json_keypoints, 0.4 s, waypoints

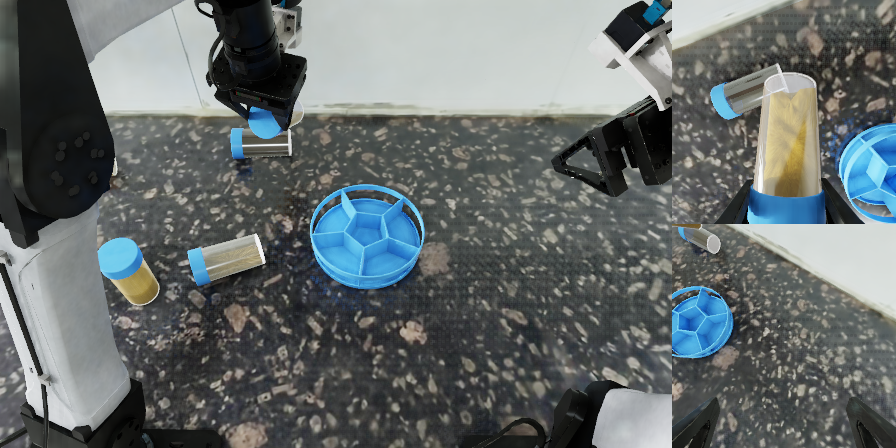R 285 -264 197, 54 39 -75, 58 -82 -1, 94. L 394 101 137, 19 0 -98, -29 -95 -6, 48. Camera -78 -1 547, 59 2 -81, 2 -100 -1
{"right": {"points": [220.1, -310.7, 286.6, 251.7, -217.6, 197.3, 317.6, -310.6, 196.3]}, "left": {"points": [370.9, 100.1, 255.2, 383.8, 68.4, 135.3, 403.6, 133.0, 139.4]}}

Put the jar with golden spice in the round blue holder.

{"right": {"points": [220.2, -310.7, 286.9, 251.7, -217.4, 197.6, 317.7, -310.8, 196.5]}, "left": {"points": [367.9, 72.1, 268.2, 368.1, 52.0, 149.3, 362.7, 74.9, 147.8]}}
